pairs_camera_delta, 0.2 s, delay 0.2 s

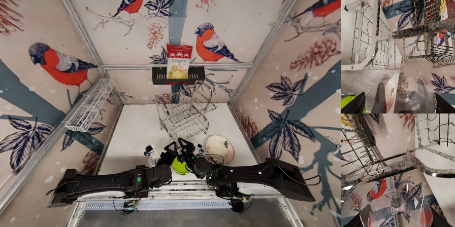R 47 177 606, -54 -60 59, -20 77 60, 71. L 4 194 576, 40 -51 76, 29 -72 -63, 90. Camera 797, -1 -64 -77

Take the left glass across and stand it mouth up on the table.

R: position x=+1 y=+1 z=+1 rotation rx=+0.0 ry=+0.1 rz=+0.0 grip=-41 | L: position x=+11 y=-7 z=+9 rotation rx=-0.5 ry=+2.9 rz=+1.8 grip=+1
